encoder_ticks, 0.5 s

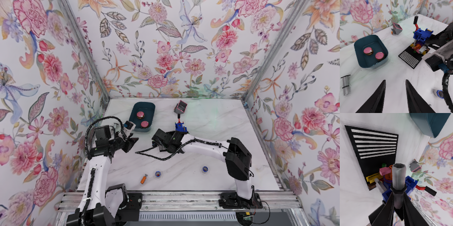R joints 62 115 91 -47 42 -45, 308 37 134, 71 -10 -70, 70 20 68, 17. L joints 14 55 40 -34 41 37, 271 258 189, 65 -51 -56, -62 -78 -2, 41. Camera -124 71 882, 63 -1 -77, 0 -100 1
2751,3362,3089,1517,2529,1534,17,2203,2670,2507,1667,2510,2469,41

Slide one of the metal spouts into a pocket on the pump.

2751,3368,3074,1534,2529,1534,11,2203,2670,2507,1667,2510,2469,42
